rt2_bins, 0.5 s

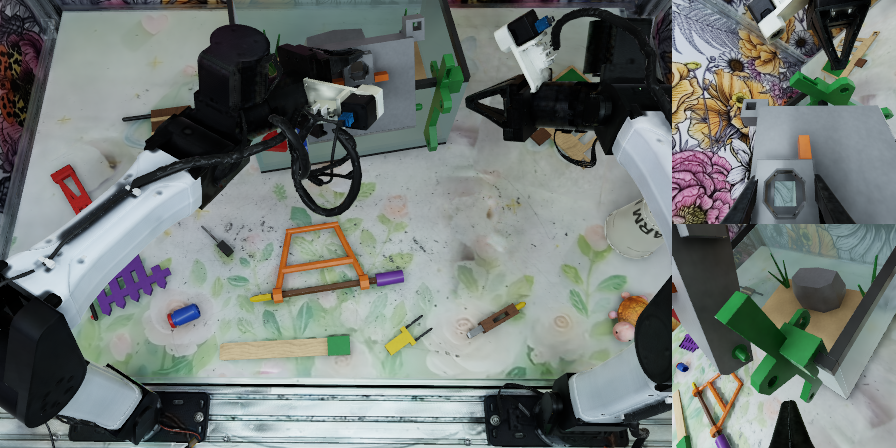R 417 -178 199, 37 78 -51, 69 -60 -41, 0. L 413 -8 276, 57 -78 -28, -55 -10 -83, 38. Camera -1 3 844, 34 2 -94, 1 -100 -2

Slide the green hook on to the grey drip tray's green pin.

0 132 128 127 127 128 128 254 128 128 128 128 128 128 255
